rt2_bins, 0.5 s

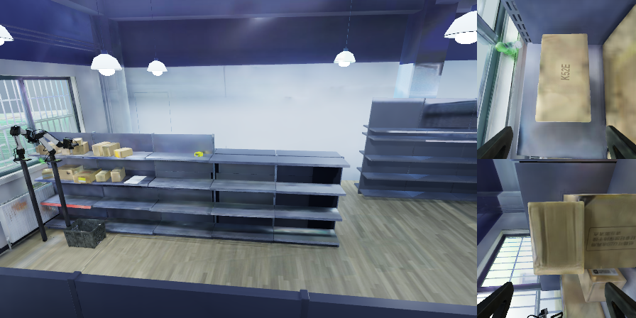R 263 -349 193, 97 24 -8, -8 -1 -100, 93. L 382 355 154, 64 2 -77, 3 -100 -1, 93. Camera -2938 -3084 1066, 95 10 -30, 10 -99 0

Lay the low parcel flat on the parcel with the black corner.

0 128 128 128 128 128 128 0 127 128 128 128 128 128 0
